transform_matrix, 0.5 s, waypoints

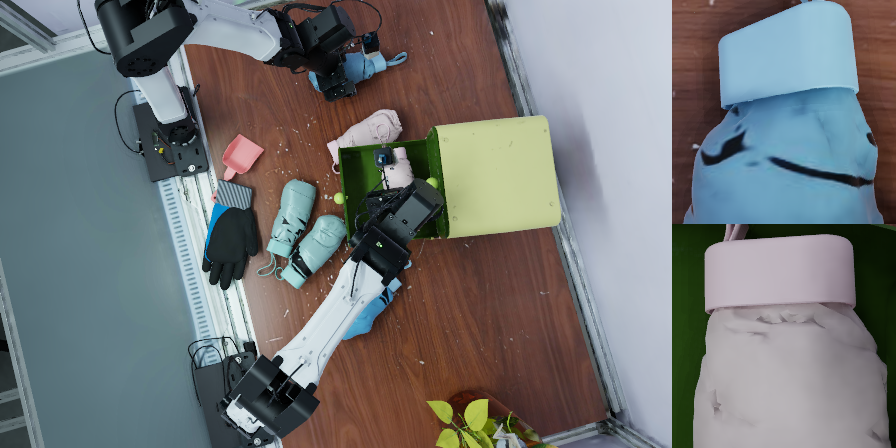R 416 40 113, 34 45 -82, 94 -12 32, 52. L 386 339 18, 49 0 -87, 0 -100 0, 83. Camera 269 -38 915, 1 6 -100, 97 -25 -1
right matrix: -0.044 0.938 0.344 0.416 0.885 -0.123 0.450 0.040 0.464 0.324 -0.824 0.113; gripper: 0.052
left matrix: 0.870 -0.002 0.493 0.386 -0.002 -1.000 -0.001 0.339 0.493 0.000 -0.870 0.018; gripper: 0.083

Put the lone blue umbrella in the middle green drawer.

right matrix: -0.043 0.939 0.341 0.417 0.889 -0.120 0.442 0.038 0.456 0.323 -0.829 0.110; gripper: 0.064
left matrix: 0.871 0.002 0.491 0.386 0.004 -1.000 -0.004 0.339 0.491 0.005 -0.871 0.018; gripper: 0.021
